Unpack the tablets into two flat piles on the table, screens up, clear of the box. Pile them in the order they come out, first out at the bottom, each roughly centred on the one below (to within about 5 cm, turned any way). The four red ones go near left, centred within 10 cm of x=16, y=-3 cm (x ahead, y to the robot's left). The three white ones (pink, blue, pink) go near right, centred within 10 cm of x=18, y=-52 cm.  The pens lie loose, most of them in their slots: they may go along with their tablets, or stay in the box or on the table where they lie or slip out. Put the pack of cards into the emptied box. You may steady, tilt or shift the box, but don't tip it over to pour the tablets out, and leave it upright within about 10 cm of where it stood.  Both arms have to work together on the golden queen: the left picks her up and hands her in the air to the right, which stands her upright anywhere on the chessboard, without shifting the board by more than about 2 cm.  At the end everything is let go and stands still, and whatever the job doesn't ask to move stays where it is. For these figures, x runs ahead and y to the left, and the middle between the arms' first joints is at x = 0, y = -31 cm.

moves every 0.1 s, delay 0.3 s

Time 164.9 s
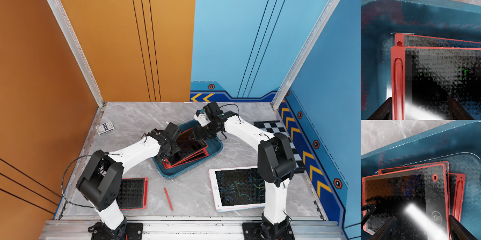C550 R520693386451585519584540538071 L485699368506592539583474549074

R510482499501504496500 L521464522512501489500
R511481501502504496500 L520466521512501490500
R513483502502505496500 L518467521511501491500
R513484502502505496500 L517468520511501491500
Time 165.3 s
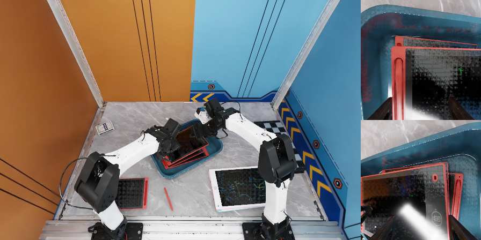C550 R520690386451585518584540537071 L485694368506592539583474549074

R513485503503505496500 L517469520511501491500
R513487502503505496500 L517472520511501491500
R513488502503505496500 L517472520512501491500
R513488502503505496500 L517473520512501491500
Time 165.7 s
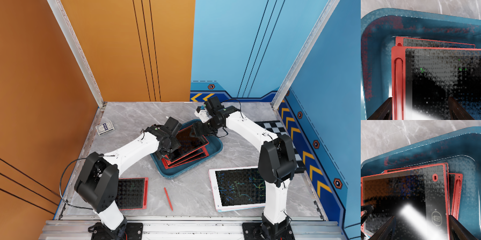C550 R520688386451585518584540537071 L485693368506592538583474549074

R513488502503505496500 L517473520512501491500
R513488502503505496500 L517473520512501491500
R513489503502504496500 L517474520511501491500
R511493503502504496500 L516479518510501492500
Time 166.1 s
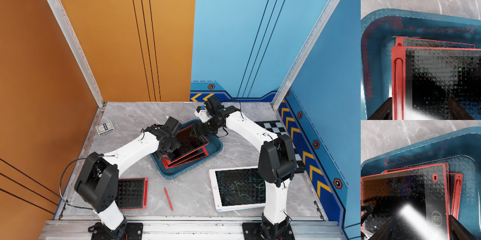C550 R520688386451585518584540537071 L485692368506592538583474549074

R507499502501502497500 L514486515508501493500
R502502500 L510493511505501495500
R499503499 L508496508504501496500
R497502499 L507497506503501497500
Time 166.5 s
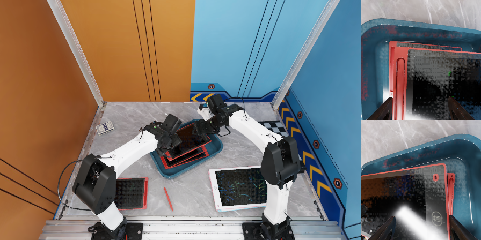C550 R523685387454586522586537535071 L487687371510589544582468547074

R496501499 L506498505502501497500
R495501498 L506499504
R494501498 L505499504
R494500498 L505499504
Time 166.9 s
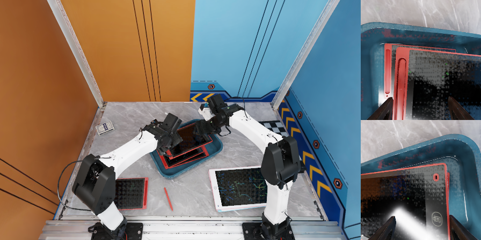C550 R525685387457587523588534534071 L488686372511588546581465546074

R494500498 L505499503
R494500498 L505499503
R494500498 L505499503
R494500498 L505499503
R494500498 L505499503
R494500498 L505499503
R494500498 L505499503
R489497495499502502500 L496498496500503499500
R484493491500505502500 L488497488499505500500
R472489484501507503500 L477497478498507500500
R461487477503507504500 L468504469496509501500
R464490479503506504500 L472513469493509502500
R462493482503506505500 L473521466491510502500
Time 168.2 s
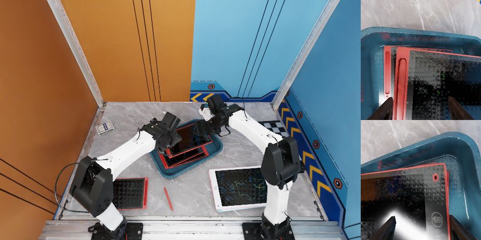C550 R524685386459588524589534530071 L487683372513586549582463544074

R461495485504507506500 L474526463490511502500
R458495485505506506500 L472529459489511502500
R456491485507507507500 L471528456488511502500
R455488487508507508500 L471527455487512501500
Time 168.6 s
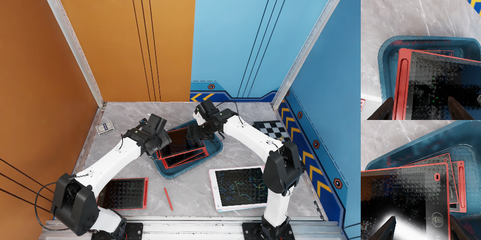C550 R514683376461588525591534523071 L475679365516585551584461538074

R456487489509507509500 L473529454486512501500
R454487489509507509500 L473531451484512500500
R454486489509507509500 L474533448483512500500
R459486495509506509500 L480533451483512500500
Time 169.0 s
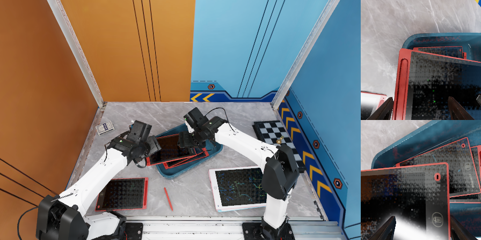C550 R503683366462589527592534519071 L464679358518584551586462533074

R457485496509506510500 L481534448482512499500
R454484498509506511500 L481535445480512498500
R450483497510506511500 L480536441479512497500
R449485498510507510500 L481537438478512496500
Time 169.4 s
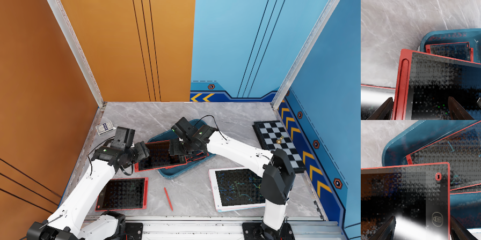C550 R495683357463589528593534515071 L455679352520584551588462528074

R453491501509508509500 L488537438477512495500
R456496503508508508500 L493537437476513493500
R460498504508508507500 L499535438476513490500
R460496505508508507500 L502534437476512488500
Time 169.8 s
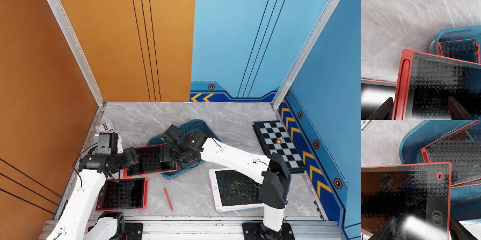C550 R485680349460586531592538513071 L445680346519584551589464526074

R462496506508508507500 L506533437476512487500
R463496507508509507500 L510532437476511485500
R465498507508509506500 L514530438476511484500
R466499508508509506500 L518528438476510482500
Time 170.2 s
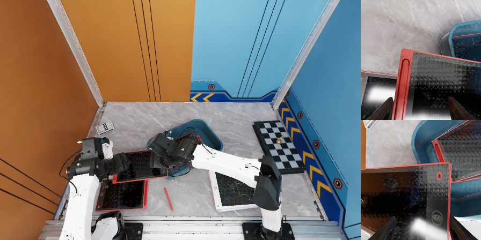C550 R476679343459586532591540510071 L437681341519585549591466523074

R467500508508509505500 L521526439477510480500
R468501508508509505500 L523524441478509478500
R468501508508509505500 L526522443478509477500
R469503508508509505500 L528519445480509476500
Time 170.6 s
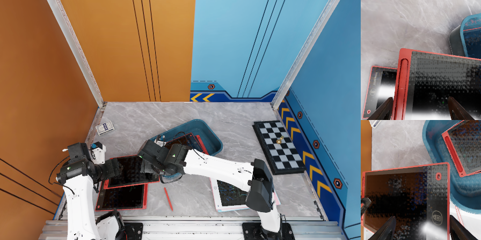C550 R469678337459585533591541507071 L430682335519587546593469521074

R468506509508509505500 L529518448481509476500
R466508509508509506500 L530517450483509475500
R463517509508509507500 L530525453484507475500
R462525509508508507500 L531533454485506474500
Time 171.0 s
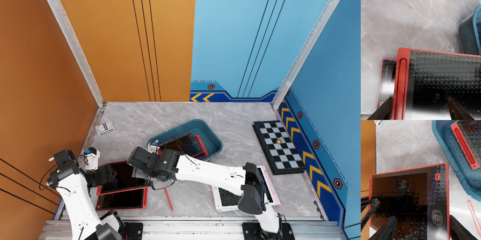C550 R462677332458584535590543504071 L424685329520588542593470519074

R467534514508507507500 L538543458485504473500
R471537519509506508500 L544548462485502472500
R476537524509506508500 L550547467486502473500
R478537526509506508500 L552545468486501473500
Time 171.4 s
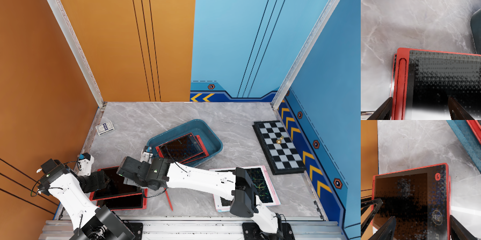C550 R455682327458584535590544502071 L417690325520589540594471517074

R480537526509506507500 L552543468486500473500
R483538526510505506500 L552542467485500474500
R493539527510506501500 L547537466485500476500
R503540528510506497500 L543532466485500479500
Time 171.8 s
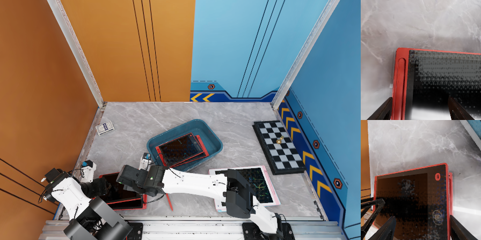C550 R454694326459584535590543500071 L416704324521590539594471516074

R507537528510507495500 L541526466485500480500
R519534528509506492500 L532520468486500482500
R527531528509506490500 L524515469487500484500
R533528528509506488500 L519513469487499485500
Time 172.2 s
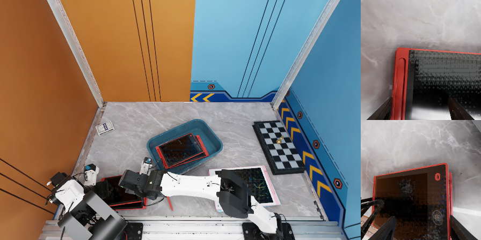C550 R454702326460585535590543500071 L415711324521590539594471515074

R525506522507504492500 L516497476490500487500
R516484516505502496500 L516484482492501489500
R512480517506502497500 L524488480491501487500
R511483520507503498500 L534499473489500483500
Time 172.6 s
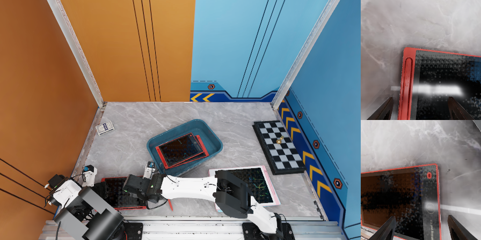C550 R458710325465588534593537500071 L412712324520589541595472515074

R509491523509504497500 L542512467485500479500
R511497526509505496500 L543516465484499478500
R511498527509505496500 L541516466484499479500
R510498527509505497500 L540516467484499479500
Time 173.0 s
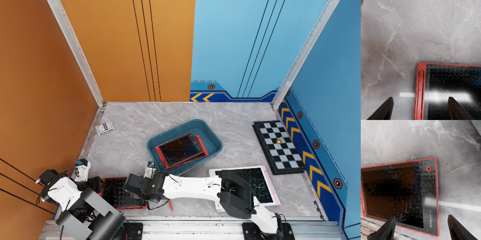C550 R459706322464588530593537500071 L406704328513588546597479512074

R509497527509505497500 L539516469485499480500
R507497524509504497500 L537513472486500482500
R506498520508504498500 L532508476489500485500
R504498513506503498500 L525504481491500488500
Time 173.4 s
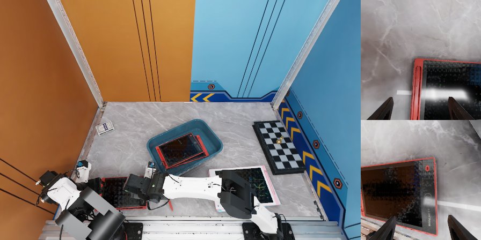C550 R460706322465589531593536501071 L408706326517588544596475513074

R502500506504502499500 L520502485493500491500
R501501502 L516501489494500492500
R500502500 L512500492496500494500
R500502499 L509499495497500496500
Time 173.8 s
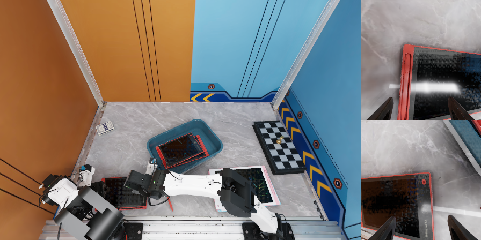C550 R461705328468587537594534500071 L413708322524589538593468515074

R500503499 L505499497
R500503499 L502499499
R500503499
R500503499
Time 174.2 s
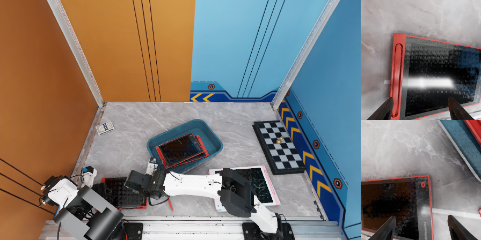C550 R462705329469587539594534500071 L416709319529589534592464517074

R500503499 L499499502
R500503499 L499499502
R501503499 L499499502
R501503499 L498499501
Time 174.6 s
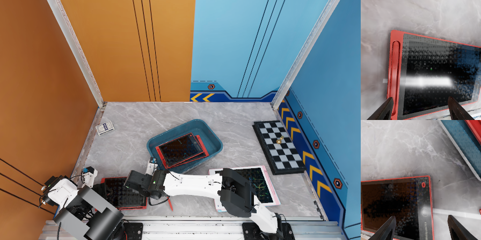C550 R461705329468586539594535500071 L417709319530589534591463517074

R501503499 L498499501
R501503499 L498499501
R501503499 L498500501
R500502499
R500502499
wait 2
R500495499 L499494501
R500489499 L500488501
R504467502499499499500 L502467502
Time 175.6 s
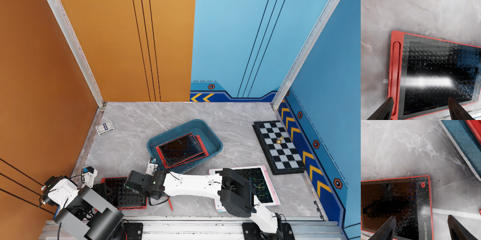C550 R461705329469586539594534500071 L417709319530589534591463517074

R506444505 L504449502
R514440512500496500500 L515448506499498500500
R526447519501494498500 L528458507498496498500
R536459523501493496500 L537471506496495496500
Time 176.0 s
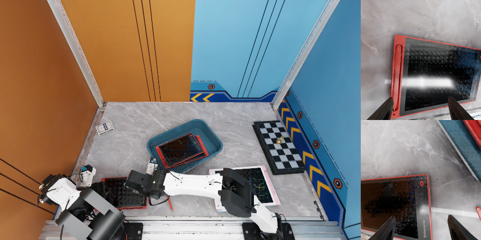C550 R462703328470587538594533500071 L415703320527590535592465516074

R539474526501491495500 L537483509495492496500
R539488524501489494500 L534490514495489498500
R538495524501488494500 L533496517496488500500
R523493515501490497500 L518499514497487501500
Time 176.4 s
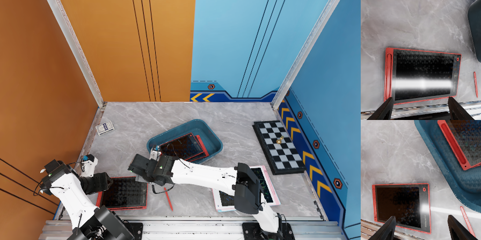C550 R467688335468587538594534502071 L422690324525590537594468514074

R520489517502489499500 L516503515498485501500
R521487520503489500500 L517506518498484502500
R528488523503488500500 L526507522498487504500
R520486520503490501500 L515504519500487503500
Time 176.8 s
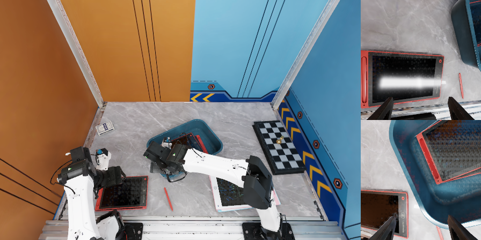C550 R480690344473590535596526507071 L434687328524591535594469516074

R520486521503490501500 L512504521500485504500
R520487521503489501500 L515504524500484504500
R526490523502487499500 L526504527501487505500
R520488518502490500500 L516501524502487504500
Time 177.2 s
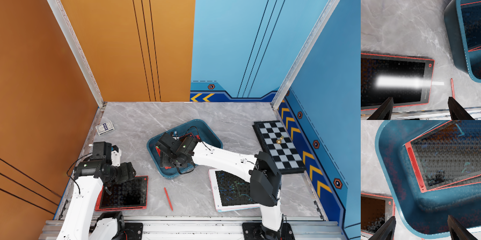C550 R489691351474591533596523513071 L443688333521592534593471521074

R520488520503490500500 L514496527504486504500
R522489519503488500500 L517492531506486505500
R527490522503487499500 L527493534506488505500
R521489518503490500500 L519495527505490504500
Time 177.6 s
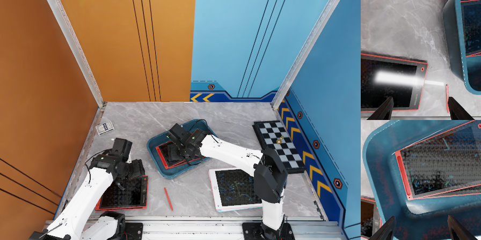C550 R497691359474591531596521519071 L452691336515594529593476528074

R521489519503490500500 L517495527505488504500
R522489519503488499500 L520494528505488504500
R527490523502487499500 L529495531505489505500
R522490518502490499500 L521496525505491504500
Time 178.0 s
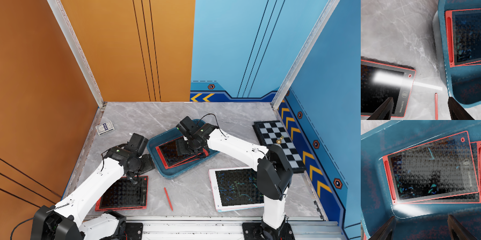C550 R506692366475592529595518526071 L460691342510595531592480533074

R522491518502490499500 L519496525505491504500
R521491518502488498500 L521496526505490504500
R523491521502487498500 L526497528504491505500
R519492519502490499500 L521498522503492504500
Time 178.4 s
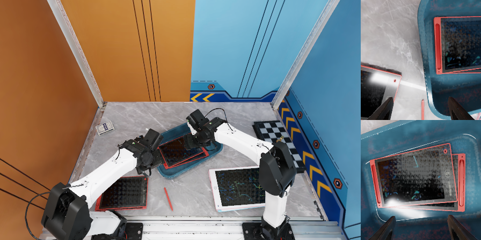C550 R516692374475593528593515532071 L469691349504595532590483539074

R516495517501490499500 L515498519503492504500
R512499513500490498500 L512498517503493505500
R509500512500491498500 L512499515503494505500
R508501511499492499500 L510500513502495505500
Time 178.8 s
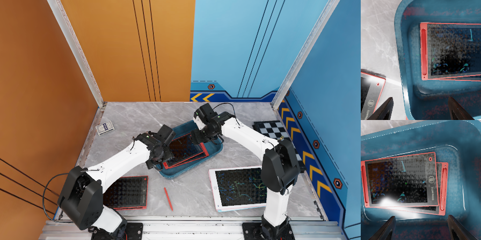C550 R524690380475592529591513538071 L477691354501595532589484543074

R508501509499493499500 L506500510502495505500
R506500508499494499500 L504500510502496505500
R503499506499494500500 L503500509502496505500
R502499506499495500500 L503501508501496505500
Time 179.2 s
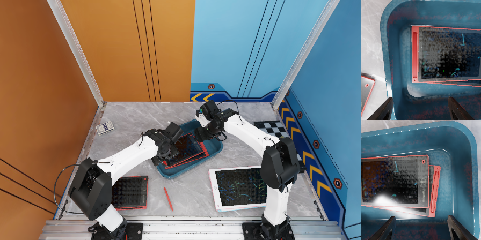C550 R528690384475593527589511544071 L483691359498594533587485547074

R503500506499495500500 L503500508501497504500
R504500506499496500500 L503501507501497504500
R502500504499496500500 L500501506501498504500
R499500503499497500500 L499501505501498504500
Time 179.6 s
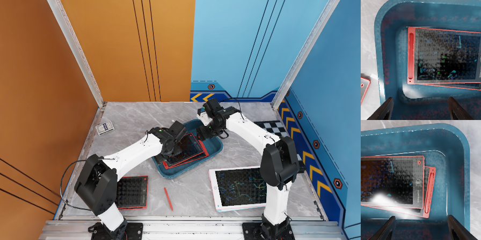C550 R530690386475593527588510547071 L485691360496594533586486549074

R497499502499497501500 L498501504502498504500
R496500501 L497500504502498504500
R496500501 L497501504502499504500
R496500501 L497501504502499504500
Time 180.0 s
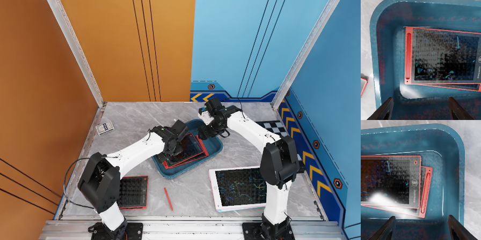C550 R532690387476593526588509547071 L486691361496594533586486549074

R497500501 L498501503501499503500
L499500502
hold
hold
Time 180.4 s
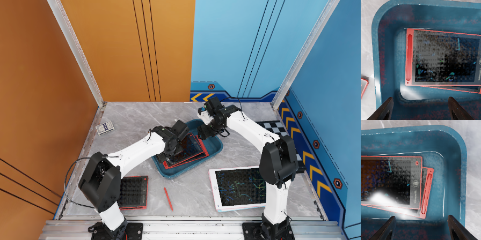C550 R531690387475593526587510549071 L486691361494594534586488550074

hold
hold
hold
R491509505499502503500 L493510509500499500500
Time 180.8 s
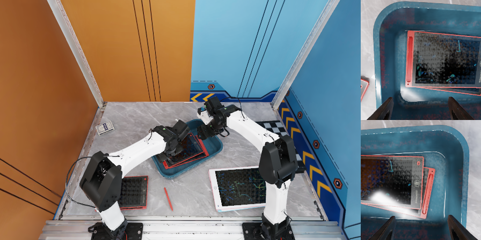C550 R531690387474593525586511549071 L485691362492594534586489550074

R481518510497503507500 L486519519500497500500
R480519511496503508500 L486520519
R477522512496504510500 L482528522500497501500
R474522512497505511500 L482532522500499500500
R477515511499505510500 L486528519
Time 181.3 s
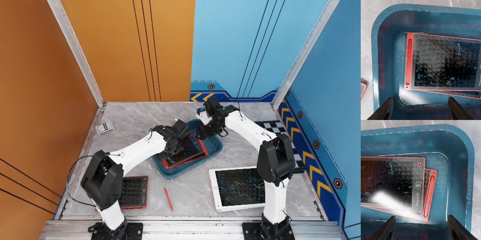C550 R529694388472593523586514548071 L484693364492593535584488552074

R480521508500504508500 L491534514
R483527503501503506500 L499538509500501499500
R486525499501502504500 L502535504
R489528496 L502532503
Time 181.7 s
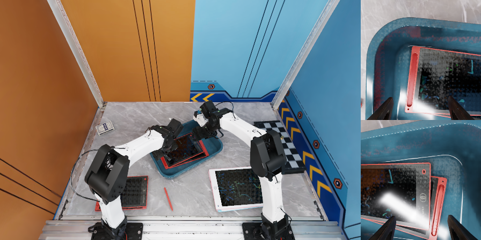C550 R524702391466592519587522544071 L479701370489593534582490556074

R490525497 L502525503
R491520498 L502520503
R492518497 L501519501
R492516497 L501516501
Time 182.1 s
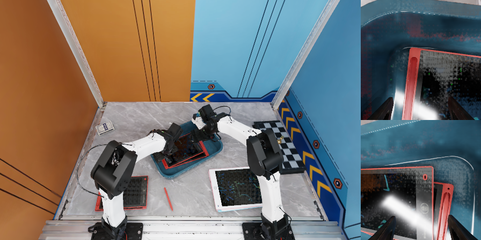C550 R522709392464591520587525543071 L479710372488594533582490556074

R493514497 L501513501
R491512493498500500500 L504510501
R489511489497500500500 L507508500498502499500
R487509487497499500500 L508505502499502498500
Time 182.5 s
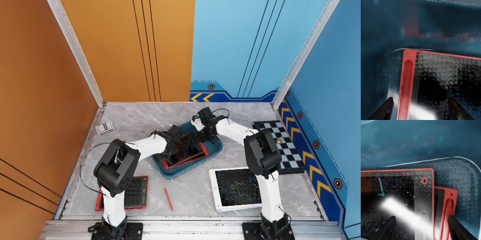C550 R521713393463591521587525543071 L480714373489593535582489556074

R487508487497499501500 L508504503499502497500
R487507487496498502500 L510502503500502496500
R486506487496498503500 L512500504501502495500
R484505486496497503500 L514499505502502494500
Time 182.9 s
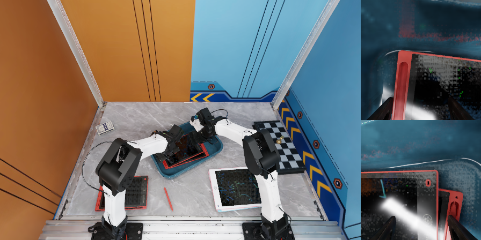C550 R519713392463590521587525543071 L481715374489593535582489556074

R482504485496497504500 L515498506502502493500
R482504485496497504500 L514498506502502493500
R487502489497498503500 L511497505502502495500
R488500492498498503500 L509497505502502495500
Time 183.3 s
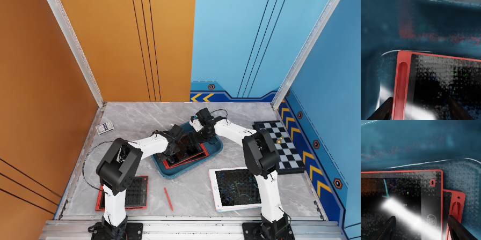C550 R518713392462590521586526543071 L482715375490593535582488555074

R488499493499498503500 L509497505502501495500
R488499492498498503500 L509497505502501495500
R488499492498498503500 L509497505502501495500
R488499492498498503500 L509497505502502495500
R488499492498498503500 L509496505502501495500
R488499492498498503500 L509497505502501495500
R489499493498498503500 L509497505502501495500
R489499493499498503500 L508496506502501496500
R489499493499498503500 L508497506502501496500
R490499493499498502500 L507497506502501496500
R490499493499498502500 L507496506502501496500
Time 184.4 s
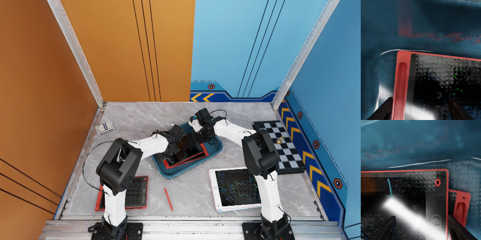C550 R517713391462590520586527543071 L482715375490593535583488555074

R490499493499498502500 L507496506502501496500
R491499494499498502500 L508496505502501497500
R491499494499498502500 L508496505502501497500
R492500494499497502500 L508496505503501497500
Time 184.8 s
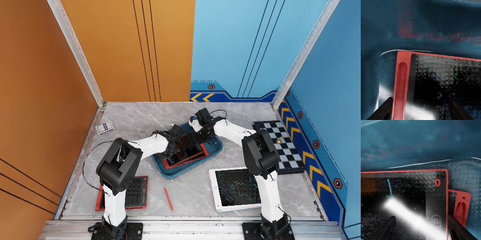C550 R517713391462590520586527543071 L482715375490593535582488555074

R492499494499497502500 L508496505503501497500
R492499494499497502500 L508496505503501497500
R492499494499497502500 L508496505503501497500
R492499494499497502500 L508496505503501497500
R492500494499497502500 L508496505503501497500
R492499494499497502500 L508496505503501497500
R492499494499497502500 L508496505503501497500
R492499494499497502500 L508496505503501497500
R487497491497497505500 L514493508505501492500
R482494488495497508500 L519489511507501488500
R480488489495498510500 L521484513510503485500
R479481490496499513500 L523479514512504482500
R477475491496498515500 L525475515515505480500
R475469491496498517500 L527471517516505479500
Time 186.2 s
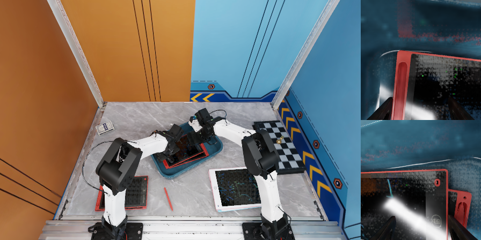C550 R517713391462590520587527542071 L481715375491593535582487555074

R478466490497496516500 L531461520518506478500
R480463490497495515500 L535453523520506477500
R481456488498494514500 L534448522519506478500
R480450486498494514500 L532446519517506480500
